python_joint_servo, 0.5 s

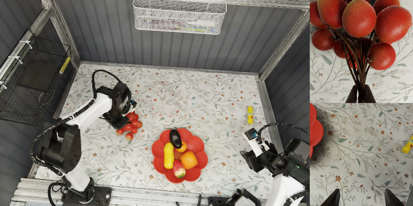R joints -37 46 45 -63 -32 -66, 195 -336 176, 61 20 -77, 53 -82 20, 58. L joints -18 99 73 -65 0 19, 291 211 93, -2 1 -100, -60 -80 0, 8. Camera -80 20 905, 53 3 -84, 8 -100 1
right.servo_j([-0.652, 0.799, 0.778, -1.095, -0.555, -1.149])
right.gripper.move(0.058)
left.servo_j([-0.307, 1.719, 1.282, -1.139, -0.001, 0.329])
left.gripper.move(0.008)

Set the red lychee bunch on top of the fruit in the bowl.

right.gripper.move(0.059)
left.servo_j([-0.436, 1.675, 1.516, -1.397, 0.003, 0.346])
left.gripper.move(0.000)
